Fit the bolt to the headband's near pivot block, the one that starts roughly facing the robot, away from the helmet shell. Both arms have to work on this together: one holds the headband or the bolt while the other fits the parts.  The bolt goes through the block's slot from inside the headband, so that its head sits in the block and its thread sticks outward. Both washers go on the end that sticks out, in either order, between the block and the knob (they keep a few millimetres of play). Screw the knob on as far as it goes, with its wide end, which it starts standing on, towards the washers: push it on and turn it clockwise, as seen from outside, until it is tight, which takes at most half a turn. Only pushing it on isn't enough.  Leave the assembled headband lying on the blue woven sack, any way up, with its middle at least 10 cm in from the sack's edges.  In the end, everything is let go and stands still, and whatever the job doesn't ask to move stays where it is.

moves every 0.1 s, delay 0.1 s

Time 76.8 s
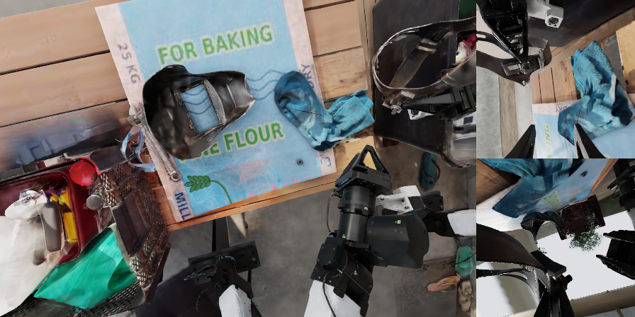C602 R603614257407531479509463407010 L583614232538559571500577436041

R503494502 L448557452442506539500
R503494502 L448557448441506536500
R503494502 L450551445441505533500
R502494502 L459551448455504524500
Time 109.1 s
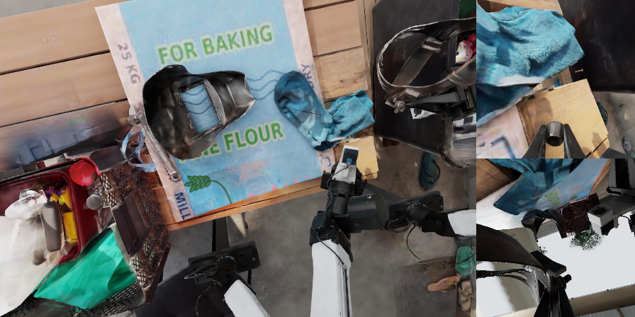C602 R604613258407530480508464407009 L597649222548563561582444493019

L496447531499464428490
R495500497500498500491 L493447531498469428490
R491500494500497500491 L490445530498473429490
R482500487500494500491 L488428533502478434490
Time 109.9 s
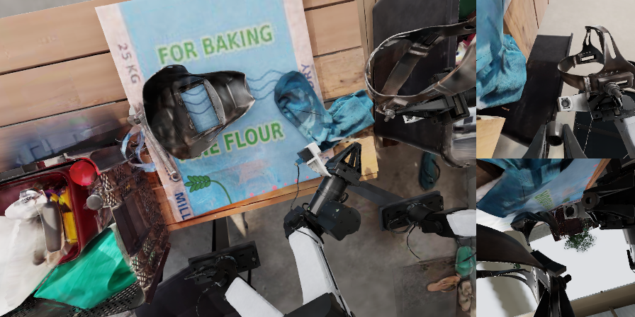C602 R597613253409530473515464408009 L592631235551512585488403521019

R489500492501496500491 L493443517508494474490
R493500495 L495453512507496481490
R495500496 L496460510507496486490
R495500497 L496463509507497488490
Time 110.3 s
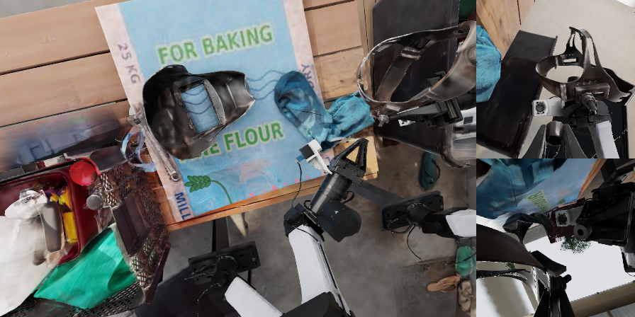C602 R595613251410530470518464409009 L591624237549503587471406519019

R495500497 L496464509507496489490
R496500497 L496465509507497490490
R496500497 L496465508507497491490
R496500497 L497466508507497491490
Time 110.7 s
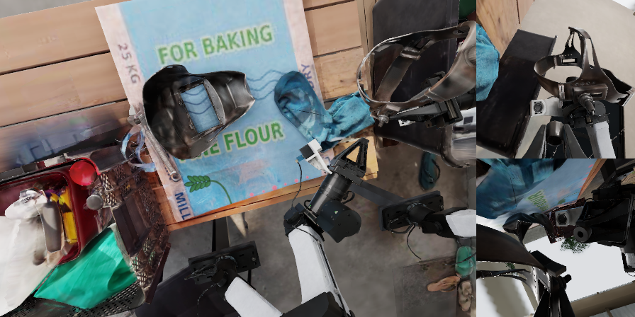C602 R595613251410530470518464409009 L590623238549502587470407519019

R496500497 L497466508507497491490
R496500497 L497466508507497491490
R496500497 L497466508507497491490
R497500498 L497466508507497491490
L497469506506497492490
L497476504505498494490
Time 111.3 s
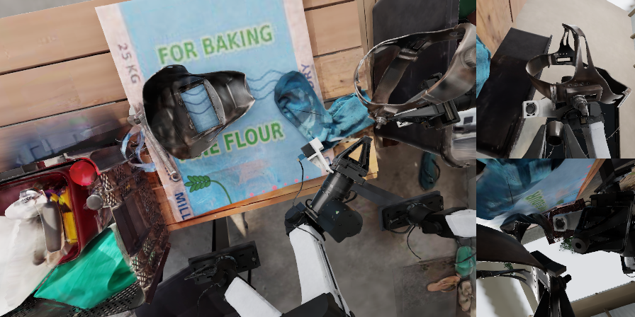C602 R594613250410530469519464409009 L590620239548498588466407516019

L498487502503499496490
L499495501
L499498501
hold
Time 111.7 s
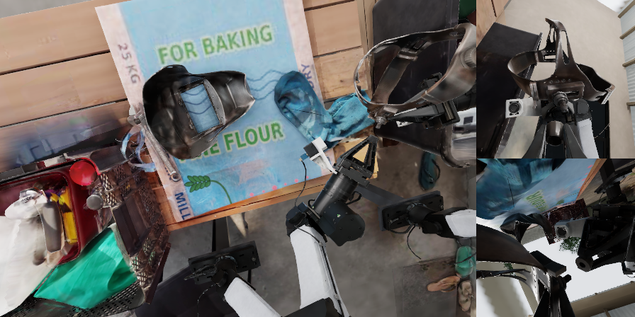C602 R594613250410530469520464409009 L590615240547493588462408512019

hold
hold
R499499499 L498500502500499500490
R498499498500499500491 L496499503
R497498497 L495498504500498500490
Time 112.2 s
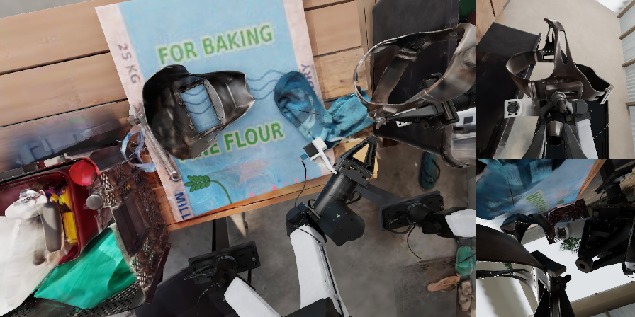C602 R594613250410530469520464409009 L589615240546492588462408512019

R496498497500498500491 L494498504
R497498497 L496497503
R497498497 L497497502
R498498498 L498497501500499500490
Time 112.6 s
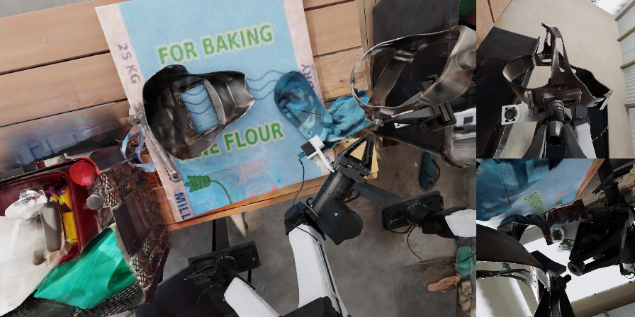C602 R593613249411530467521464409009 L588615241545492589461409511019

R499498499 L499498501
R499498499
R500498499
R500498499
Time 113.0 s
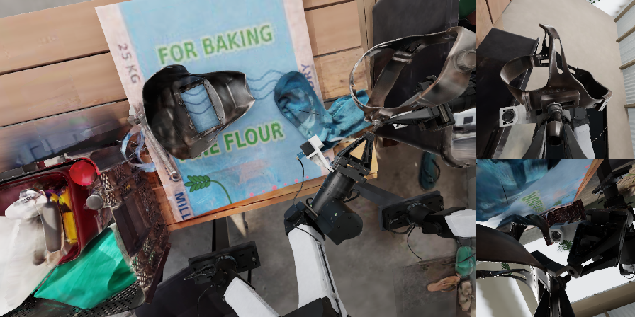C602 R592614249411530467521463409009 L587614242544492589461409511019

R500497500
R500497500
R500497500
R500497500
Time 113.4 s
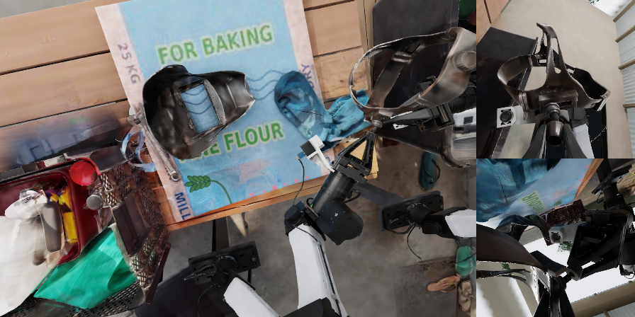C602 R592614249411530467521463410009 L587614242544491589461409510019

R500497500 L501502500
R500497500 L501502500
R500498500
hold
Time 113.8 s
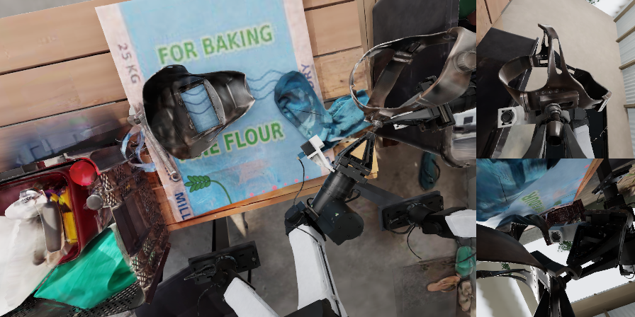C602 R592613248411530467521463409009 L587614242544492590461409511019

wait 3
R500500500500499500491
R499500500
R499500499 L500500500
R498500499
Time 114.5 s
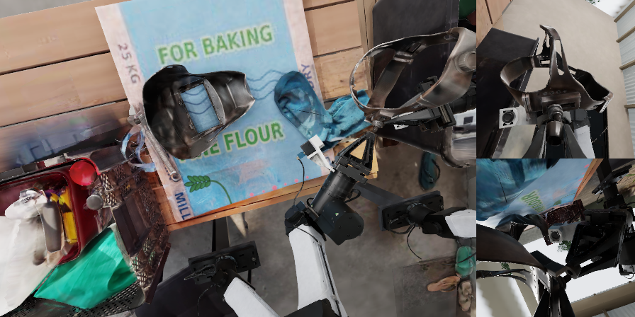C602 R592613248411530467521464409009 L587614242544492590461409511019

R497500499500498500491 L499500500
R497500498
R497500498 L499499500
R497500498
R497502498 L498497500501500499490
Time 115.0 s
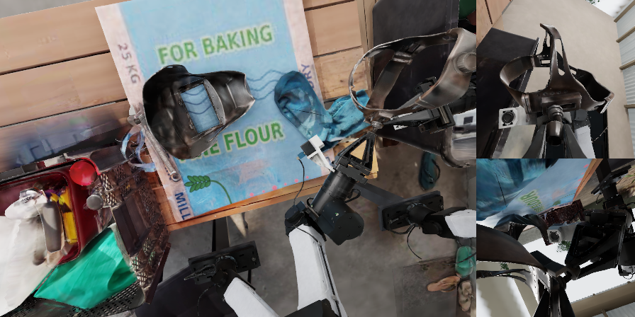C602 R592613248411530466522464409009 L587614242544492590461409511019

R496503498499498500491 L498495500
R496506498498498499491 L498493500
R496509498497498499491 L498491500502500498490
R496511498496498499491 L498491500
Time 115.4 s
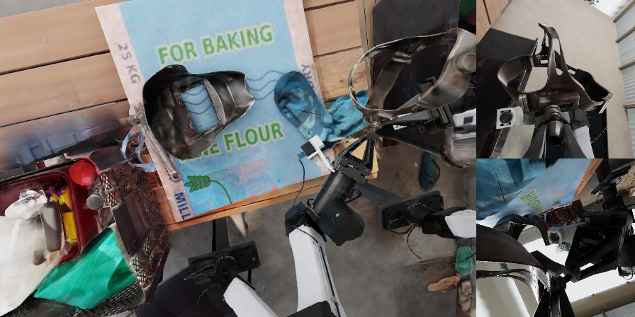C602 R591613248411530466522464409009 L587613242543492590461409511019

R496513499495498498491 L498491499502500498490
R495513498495498498491 L498497500499499501490
R494513497495497498491 L497503501497498503490
R494510495497497499491 L499504500494499506490
